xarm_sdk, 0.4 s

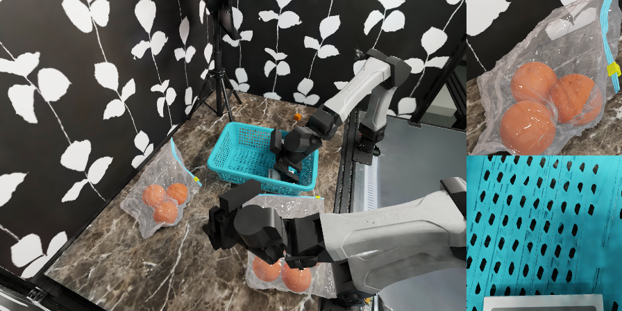R 252 11 23, 51 17 -84, 31 -95 0, 73. L 344 353 147, 91 -27 -33, -35 -91 -23, 39. Camera 169 593 677, 31 -64 -70, -90 -45 0
right.set_servo_cartesian([251.5, 10.6, 22.7, -179.7, -32.8, 17.6])
right.set_gripper_position(843)
left.set_servo_cartesian([344.1, 352.9, 146.6, -145.3, -66.3, -53.5])
left.set_gripper_position(449)

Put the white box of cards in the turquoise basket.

right.set_servo_cartesian([254.1, 8.6, 25.1, -180.8, -33.9, 17.7])
right.set_gripper_position(849)
left.set_servo_cartesian([343.9, 352.6, 146.5, -145.4, -66.3, -53.5])
left.set_gripper_position(447)
